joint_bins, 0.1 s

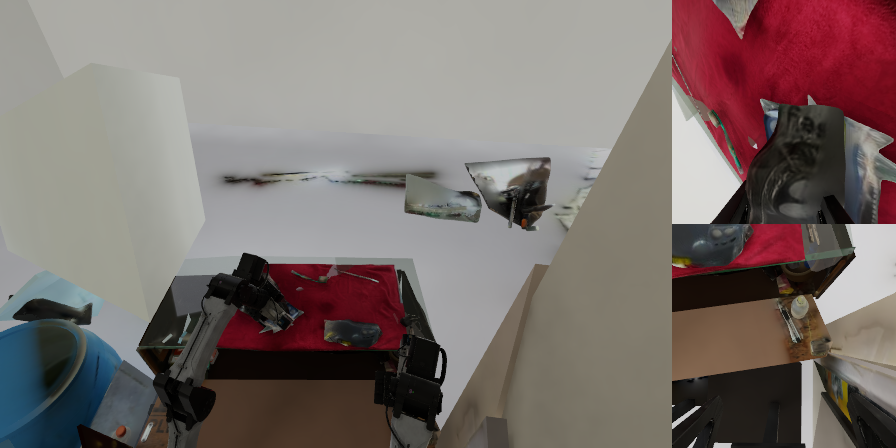R joints -12 76 98 -83 -6 -12, 280 -271 320, 49 1 -87, 3 -100 0, 95. L joints -10 126 148 -80 14 114, 490 98 293, 47 -33 -82, -63 52 -58, 45. Camera -128 -174 1103, 78 12 -61, 15 -99 0

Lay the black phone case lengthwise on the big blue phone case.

128 128 128 128 128 128 255 128 130 130 126 127 128 91
